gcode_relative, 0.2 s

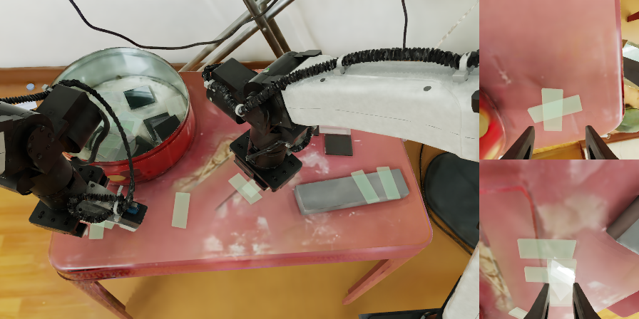R 266 -69 45, 1 1 -100, -78 -63 -2, 24. L 216 220 42, -2 0 -100, -95 30 2, 50. Camera 10 3 582, 48 -6 -87, -7 -100 3

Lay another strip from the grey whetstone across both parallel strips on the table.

T1 G91 G1 X0.0 Y0.0 Z0.0 A0.0 B0.0 C0.0 S18.0
T2 G91 G1 X-0.4 Y-0.1 Z0.1 A0.0 B0.0 C0.0 S51.5
